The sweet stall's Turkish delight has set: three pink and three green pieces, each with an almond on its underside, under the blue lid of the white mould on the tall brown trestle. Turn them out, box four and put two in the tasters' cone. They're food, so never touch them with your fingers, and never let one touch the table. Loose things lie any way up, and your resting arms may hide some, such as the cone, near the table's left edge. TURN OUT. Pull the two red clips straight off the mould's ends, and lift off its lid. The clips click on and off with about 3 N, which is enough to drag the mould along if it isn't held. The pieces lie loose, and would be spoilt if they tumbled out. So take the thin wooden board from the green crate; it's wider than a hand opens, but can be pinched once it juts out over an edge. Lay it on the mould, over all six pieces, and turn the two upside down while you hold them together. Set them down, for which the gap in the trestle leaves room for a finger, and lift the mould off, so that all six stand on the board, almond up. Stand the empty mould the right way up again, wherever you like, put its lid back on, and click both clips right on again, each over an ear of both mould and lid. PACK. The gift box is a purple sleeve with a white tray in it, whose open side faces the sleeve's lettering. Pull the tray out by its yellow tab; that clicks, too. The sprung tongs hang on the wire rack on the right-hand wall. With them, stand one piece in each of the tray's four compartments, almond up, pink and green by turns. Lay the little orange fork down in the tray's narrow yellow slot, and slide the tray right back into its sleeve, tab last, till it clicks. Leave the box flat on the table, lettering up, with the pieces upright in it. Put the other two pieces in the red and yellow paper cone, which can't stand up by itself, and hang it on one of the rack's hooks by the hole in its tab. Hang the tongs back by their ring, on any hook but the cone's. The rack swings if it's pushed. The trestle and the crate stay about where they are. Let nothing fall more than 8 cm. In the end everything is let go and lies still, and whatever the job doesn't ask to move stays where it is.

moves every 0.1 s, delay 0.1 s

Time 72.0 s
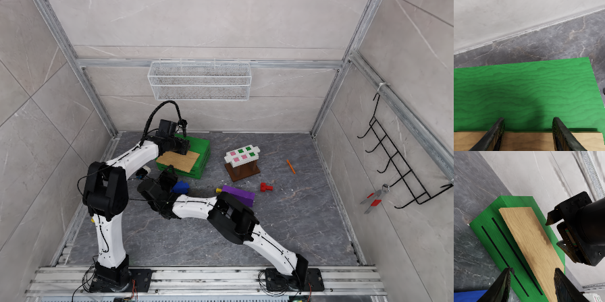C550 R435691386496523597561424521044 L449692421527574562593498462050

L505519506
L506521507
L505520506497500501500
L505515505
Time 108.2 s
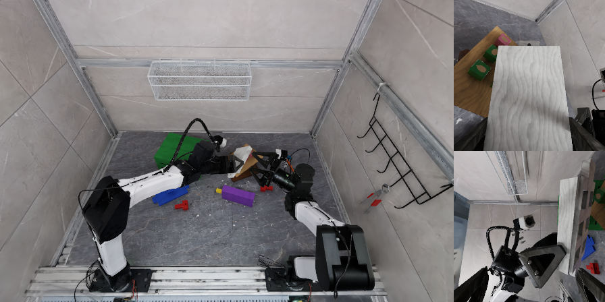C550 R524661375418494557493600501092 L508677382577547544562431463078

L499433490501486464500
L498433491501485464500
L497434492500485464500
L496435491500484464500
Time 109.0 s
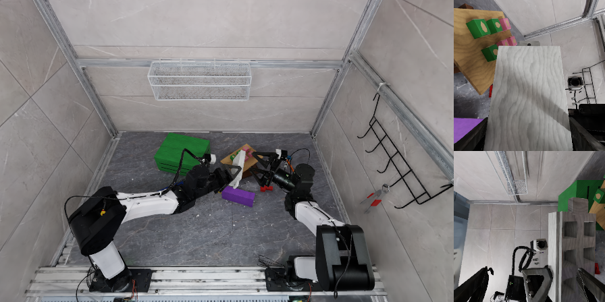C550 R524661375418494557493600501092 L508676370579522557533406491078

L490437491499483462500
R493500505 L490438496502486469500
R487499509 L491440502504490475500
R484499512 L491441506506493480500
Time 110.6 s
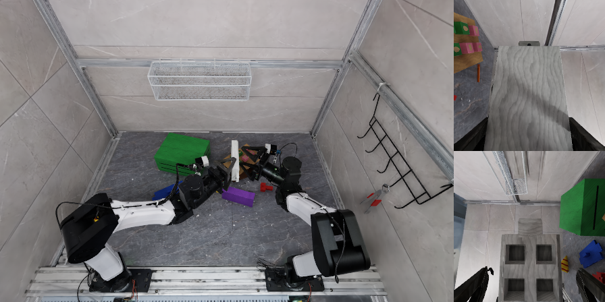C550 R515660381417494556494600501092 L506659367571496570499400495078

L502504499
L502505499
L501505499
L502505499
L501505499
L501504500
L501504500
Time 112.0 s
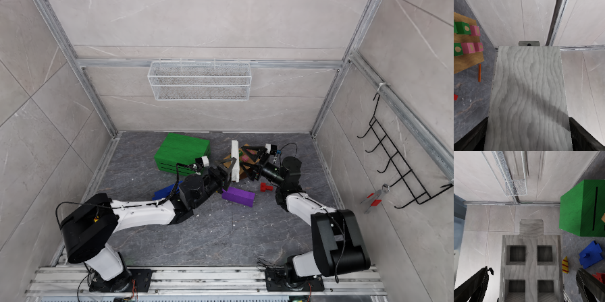C550 R515660382418494557494600501092 L506660367571497570500400495078

R484500513
R484502515
R485502515499501500500
R485502515
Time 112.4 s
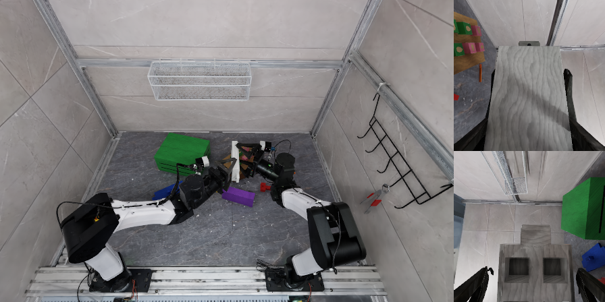C550 R509660385417494555494600501092 L506660367571497570500400495078

R491502511
R497503507
R501504503499501500480
R501503502499500500480
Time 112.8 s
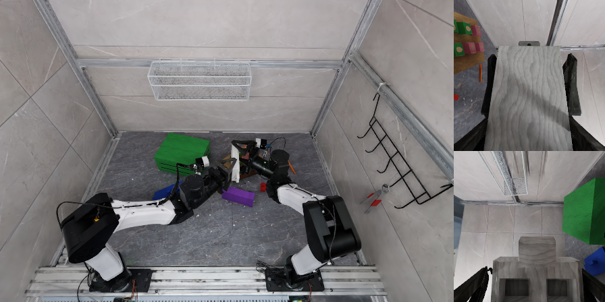C550 R506660388417494556494600501087 L506660367571497570500400495078

R501503502500500500489
R501502501500500500494
R501502501500500500494
R501501501500500500494
R501501501500500500504
hold
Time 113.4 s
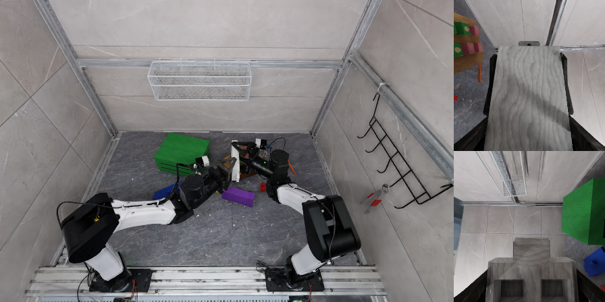C550 R506660388417494556494600501078 L506660368571497570500400495078

L499501500500500500515
L499501500500500500515
L499501499500500500510
R500497499
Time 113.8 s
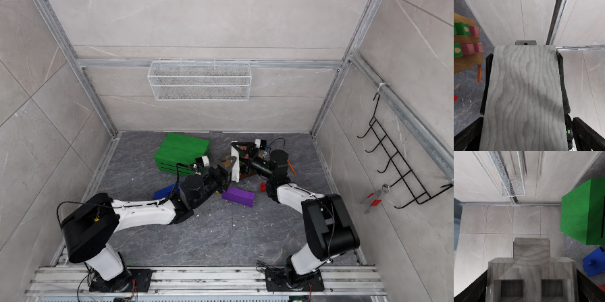C550 R506662389417495556494600500078 L506660368571496570500400495091

R500496499
R500496499
R501496499
R501496499
R500496499 L491502491
R500496498 L482502482
R500496498 L474501475
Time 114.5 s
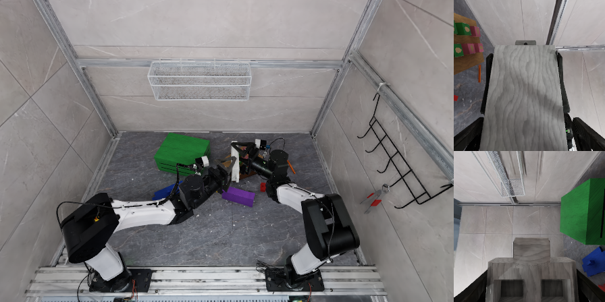C550 R506662389417495556494600500078 L505661367571497570500400495091

R500496499 L472495471
R494503490506495496500 L472501483504503505460
R489509482511491491500 L470513496507505512460
R484515475515487487500 L470523505509509519463
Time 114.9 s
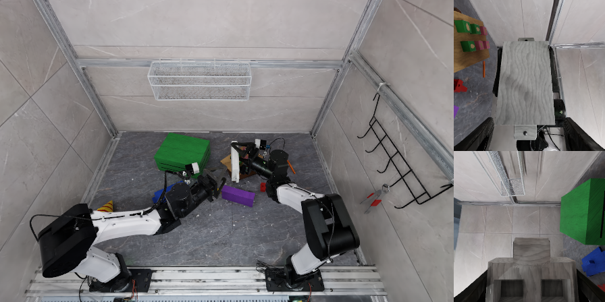C550 R505662388416495555496600502078 L496660360573496569501400493063

R482522470516485484500 L471530506510511523484
R479527466516483482500 L476531501510515525492
R479530465516483482500 L479532497510517526500
R480531466516482481500 L479534496510518526500
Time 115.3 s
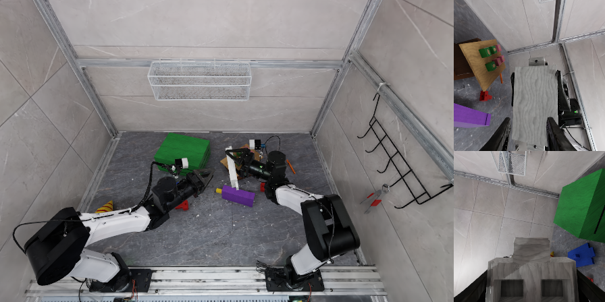C550 R500664382410499543508598519078 L485666365577504564519403483037

R480533465515482481500 L477535495510518526500
R481534465515482481500 L477537494509518526500
R481533465515482481500 L476537493509518526500
R482532466515482482500 L476536493509518526500
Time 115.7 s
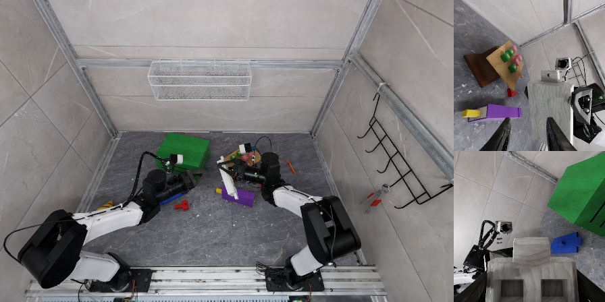C550 R494670374405510529521590537078 L476674367582516555538413469037

R482531467515482482500 L476535494509518526500
R482529468515482482500 L476532495509518525500
R482527467516482482500 L476529497510518524500
R483529467516483482500 L476530498510518524500
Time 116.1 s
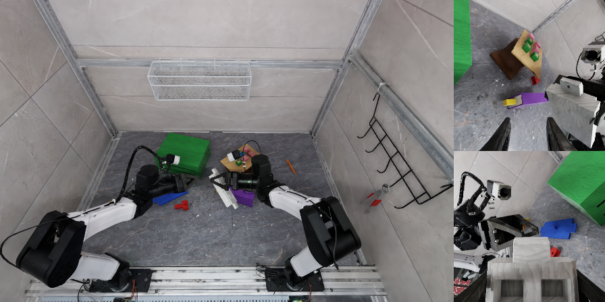C550 R487678365404523516528579555078 L467682368583531547552428455037

R485532469516484482500 L475534498508518525500
R486534470515484481500 L474537497507518525500
R486534472515485481500 L473536496506517525500
R486537472515485481500 L473536495506517524500
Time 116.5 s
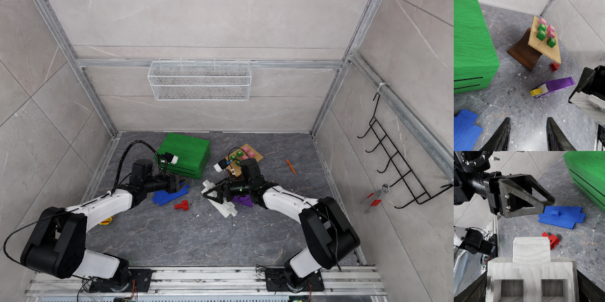C550 R481684356407537505529562573078 L458689371579545541560448440037

R487541472514485480500 L472536495506517524500
R488545472513485479500 L472535495506517524500
R488546473513486479500 L471534496506517524500
R489546473513486479500 L470534496506516524500
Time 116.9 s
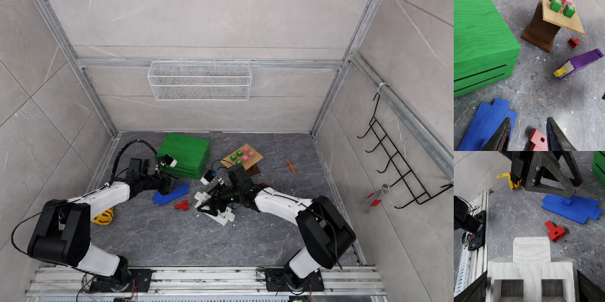C550 R474691347414551499524543587078 L449697373573558536561469427037

R489545474514486479500 L468535497505515525500
R489544475514486479500 L467535497505514525500
R490543475514486479500 L467535498505514525500
R491543476514487480500 L476526495502510518500
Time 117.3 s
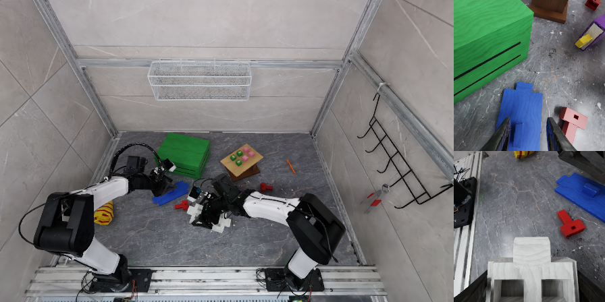C550 R468700338424565496516524596078 L440705375563570534555491417037

R494541478512488481500 L485519493499507512500
R498535484509492483500 L493511492496504506500
R501532489506494486500 L496509492495502503500
R502529491505496488500 L497508492494501502500
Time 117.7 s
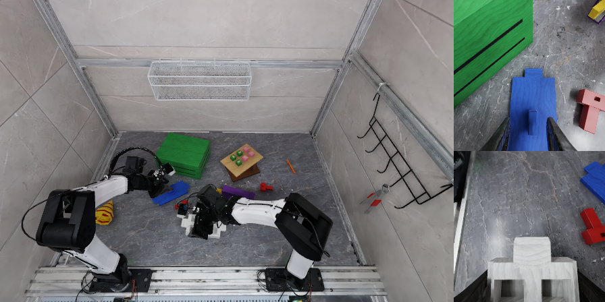C550 R463708331435576497506509599078 L436709376557575534549502413037

R503529491503496489500 L497509492493500501500
R504526491501497491500 L497507493494499501500
R504523494500498493500 L498505494495499500500
R504522496499499495500 L499503496497499500500
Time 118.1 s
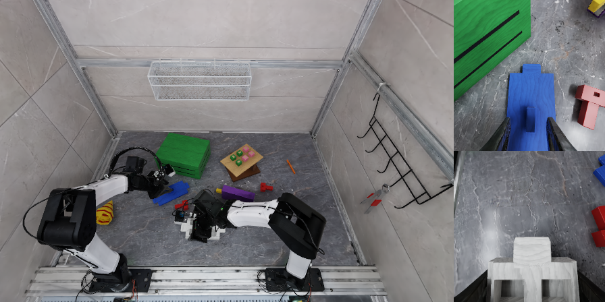C550 R462713330440580499502503600078 L435710375556577531549500413037

R504523496498499495500 L500501498
R504524494498499495500
R505525493497500495500
R506523493497500496500
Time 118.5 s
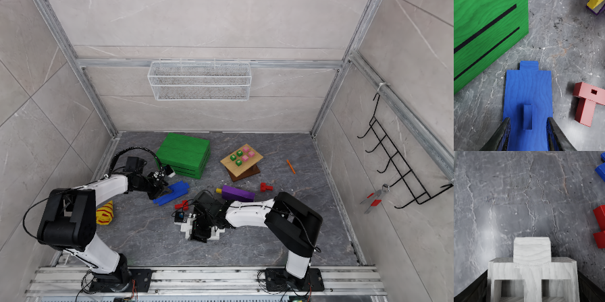C550 R462715330440580500502502600078 L435711374556577530549498413037

R507521492497500495500
R508521491496499495500
R509521491496499494500
R509521491496500494500
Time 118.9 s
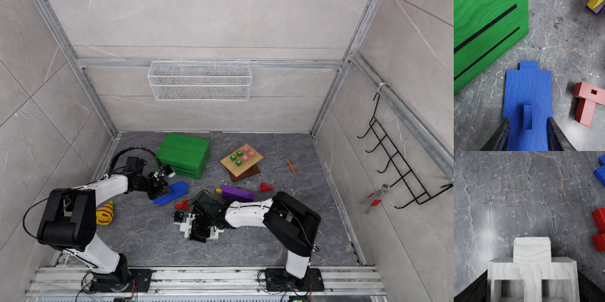C550 R461715331439579501502500600078 L435711374556577530549498413037

R510521490496499494500
R509518491496500495500
R507512494497500496500
R503505497
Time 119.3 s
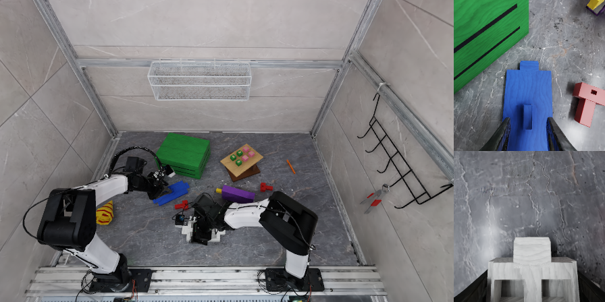C550 R463720329442582499502503600078 L435711374556577530549498413037

R501501498
R501501498
R501501498
R501501499
R501501499
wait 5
R501500499500499500515 L504512501499502500500
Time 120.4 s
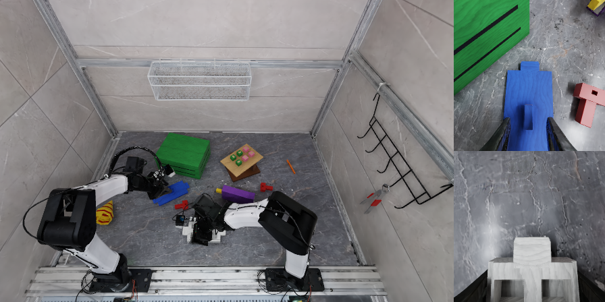C550 R463721329443582498502503600078 L435711374556577530549498413037

R501500499500499500515 L508523502499503500500
R501501499500499500510 L508532501
L506533499
R501486499 L504522497
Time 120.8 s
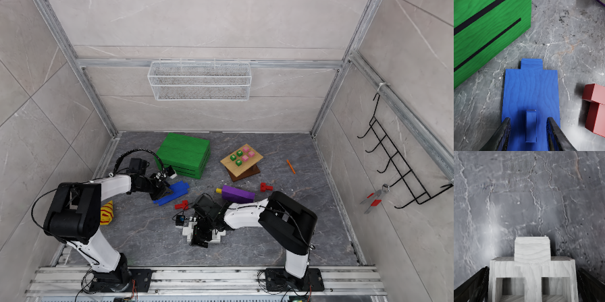C550 R463721329443582498502504600091 L436717375556578528549497413037

R501472499 L503512498
R508461501500500501500 L503507496500501500469
R512449505502501504500 L503507494499501500469
R522451508502501506460 L502507493498501500486
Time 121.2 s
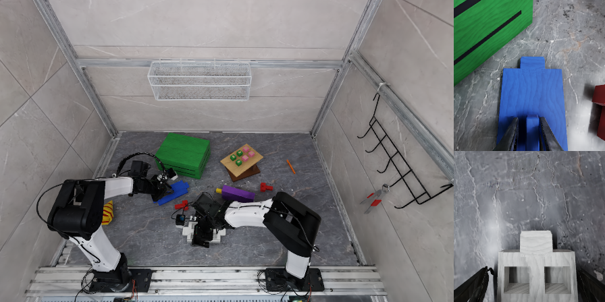C550 R465716328446584496502506600091 L436720376556577530548499413016

R531458509502501506460 L502507492
R534470508501501505464 L502507492498501501495
R539479504501500504484 L502500492498501501495
R541483501500499504492 L502492492
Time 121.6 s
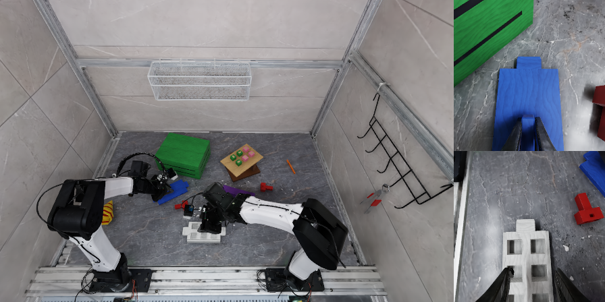C550 R473703331441581500505504600041 L436720376557577530549499413012

R542482503501499505500 L502485492
R542480505501499506500 L501473492
R541482506501499507500 L500462496
R540485505501499507500 L499455501
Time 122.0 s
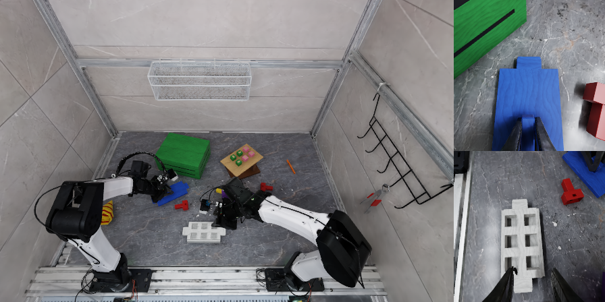C550 R487698334438578502508504600037 L437718374556578528548496412012

R540489506501498507500 L502452498502503499490
R540491507501497507500 L505455491501504499490
R538492508501497507500 L507458485500506500490
R537494509501497508500 L515466475501508499490
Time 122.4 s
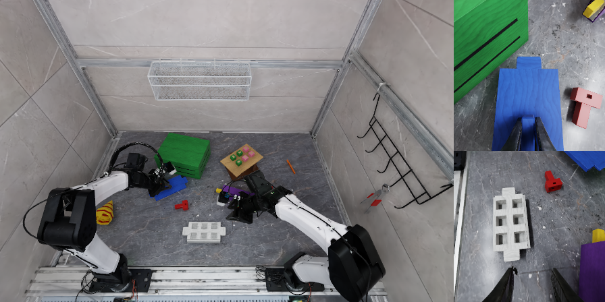C550 R501694339434575505512504599037 L437706374556578528547498412012

R535495509502496509500 L520475467502510499490
R535494511502496510500 L523482461502511498490
R533496513502496510500 L524490456501511498490
R530496516502496510500 L524494455501511498490
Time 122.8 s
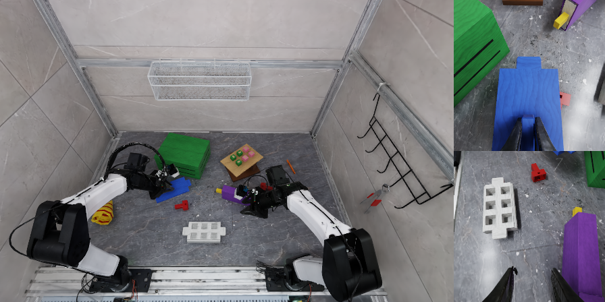C550 R515695345430571507515505599037 L442700366558577525539500408012

R529494519504496511500 L525494456502511498490
R517492511504496509500 L517493470502507498490
R516495512504496509500 L517492473502506498490
R517497514504497509500 L518493471502506498490
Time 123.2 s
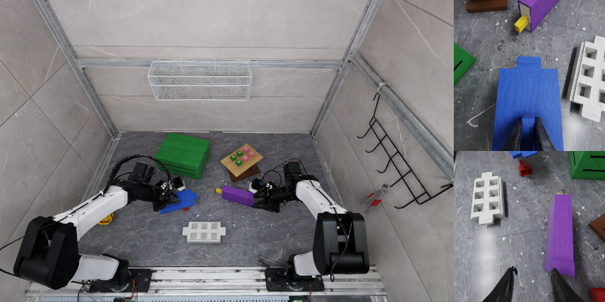C550 R525696351426567508516505599037 L450700354561577519528501404012

R523501522503498509500 L522494464502508498490
R518499516502499507500 L516493474502506498490
R514500516503499508500 L515493477503504498490
R513502517502499508500 L517494474503505499490
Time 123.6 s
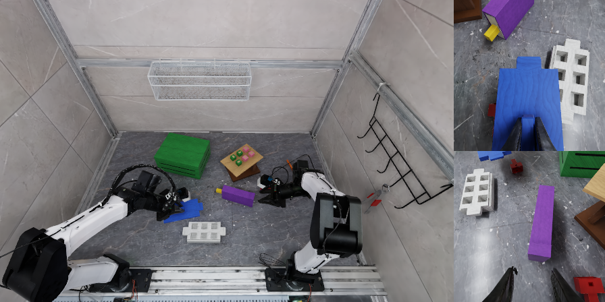C550 R532698358423563509515504599037 L456700343563576513519501402012

R518507524501500509500 L521495465503507499490
R515505518501501507500 L515493477503504498490
R512506518502500507500 L514494479503503498490
R511507521502500507500 L516494477503503498490
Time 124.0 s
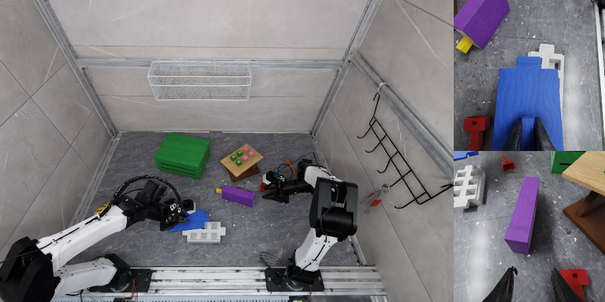C550 R538702365421560510516504599037 L462700333564576509511502401012

R515512529501501508500 L522494468504506498490
R512509520500501507500 L516493478503504498490
R512508519500502507500 L512500488503501498490
R510506518501501507500 L509506494503500498490
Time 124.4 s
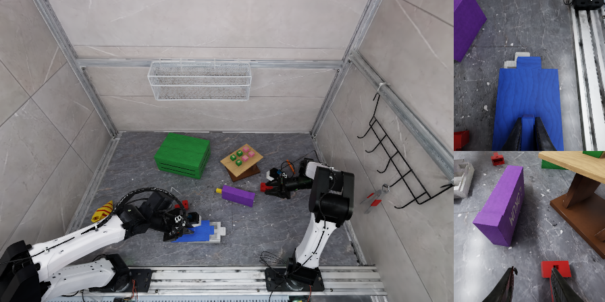C550 R542707373419557510515504599037 L467700323565576504502504400012

R511508521500502507500 L509509492503501498490
R511508517499502507500 L510507492503502497490
R508505511499502507500 L509502497504501496490
R504499505499502506500 L507503502504500497490
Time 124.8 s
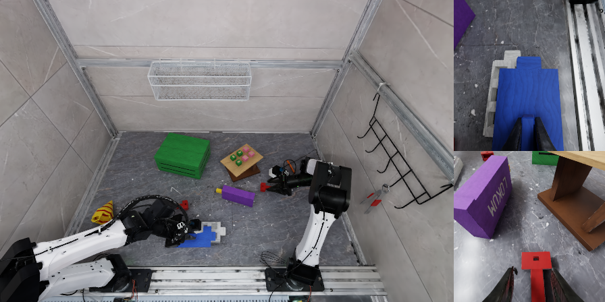C550 R546712380417555512516503599037 L469704319565576503499504400012

R501496500498501505500 L505504505503499497490
R500494498498501505500 L504505506503499497490
R500495498498501505500 L504504505502499497490
R500496497498502505500 L504503505502499497490
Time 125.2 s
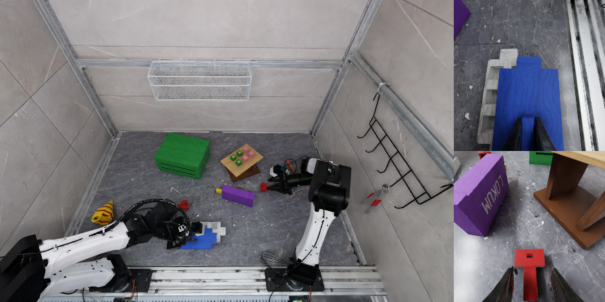C550 R547712381417554512515502599037 L470708318565576503499505400012

R500496496497502505500 L504502506503500497490
R500497497498501504500 L504503505503500497490
R499498497498501503500 L503501504503500497490
R499500498 L503498504502500497490
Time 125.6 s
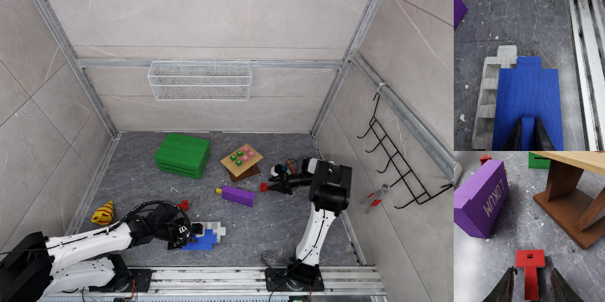C550 R547711381415552512517503599037 L470711319565576503499505400012

L504495504502500497490
L504494504502500497490
L503494504502500497490
L503494504502500497490
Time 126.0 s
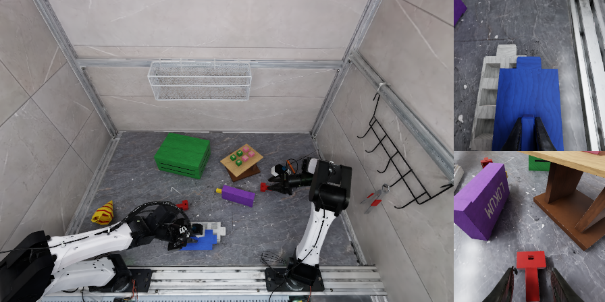C550 R547711381415550512517504599037 L470711319565576503499505400012

L503494503
L502495502
L501496501
L501497501
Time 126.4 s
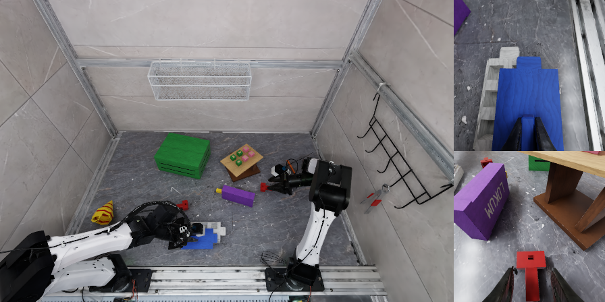C550 R547711381415550512517504599037 L470710320566575504499506400012

L501497500
L501498499
hold
hold
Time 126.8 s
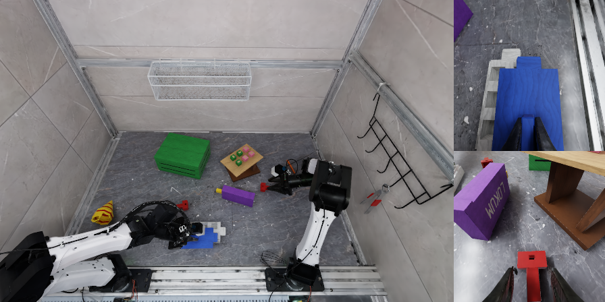C550 R547711381415550512517504598037 L470710320567574505500507400012

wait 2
L504501505
L508503510
L512504514
L515501517501501500490
L514495516503501498490
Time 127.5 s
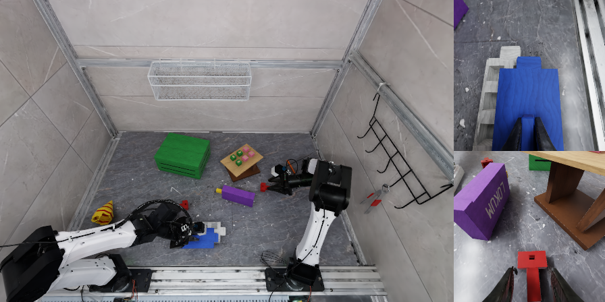C550 R547711381415550512517504598037 L472712321566575503499505400012

L513495514503501498490
L510498512
L510501511
L508500510
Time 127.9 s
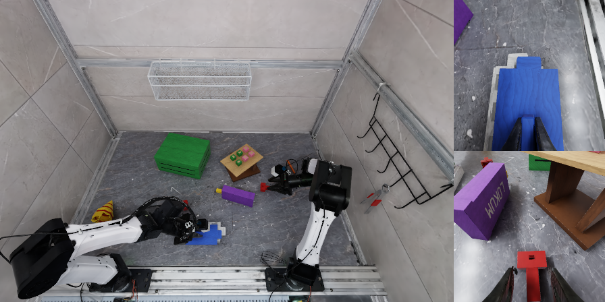C550 R547711381415550512517504598037 L474712324566575503498507400012

L507500508
L505502507
L504505506
L503504505
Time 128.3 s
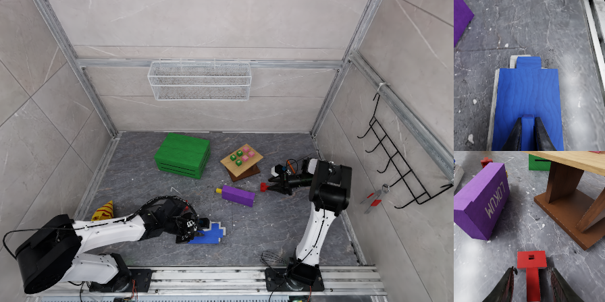C550 R547711381415550512517504598037 L476713325567575504498507400012

L502504503
L501503502
L500504501
L500504501
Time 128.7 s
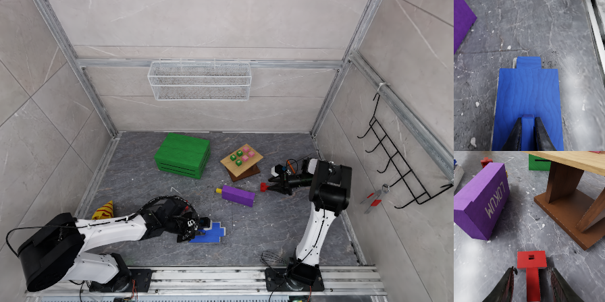C550 R547711381415550512517504598037 L477713326567574505498508400012

L500504500
L499504500
L499503500
L499503500
L499503500
L499503500
L499503500
L499503500
L499503500
L503503499
L506503498
L509502499
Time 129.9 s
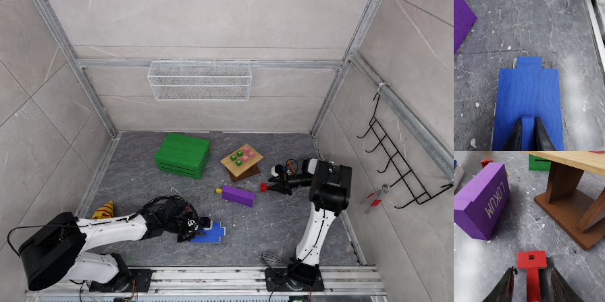C550 R547711381415550512517504598037 L477713327568574504498508400012

L510502499
L508504499500499503490
L506506499500499506490
L503505504500499505490
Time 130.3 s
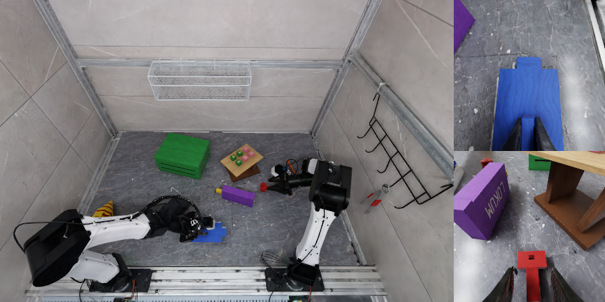C550 R547711381415550512517504598037 L479714327567574504497507400012

L501503508500498505490
L499502510500498503490
L498502511501498503490
L496502509499498503490
